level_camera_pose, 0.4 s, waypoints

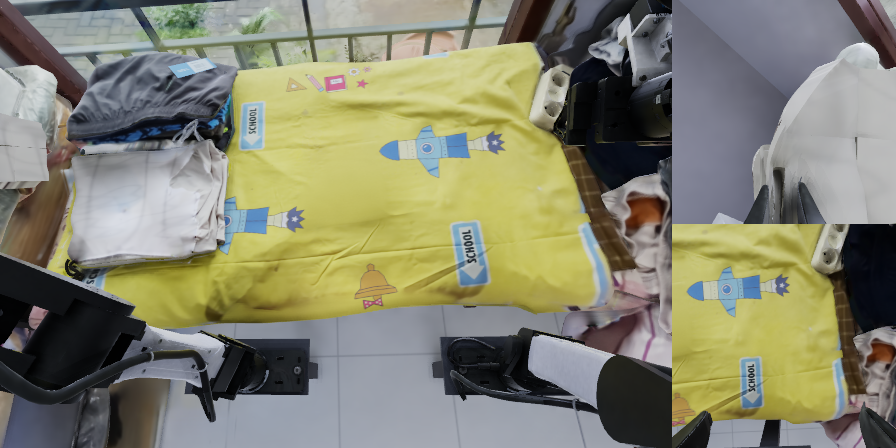R 288 404 284, 2 89 46, 100 0 -4, 92. L -698 370 266, -76 7 65, 49 71 50, 16. Camera 724, -9 92 38, 100 9 0
R572601321502589546600500496092 L325593317424507565549571550016

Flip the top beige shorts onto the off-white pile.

L327593313423504564549568555000
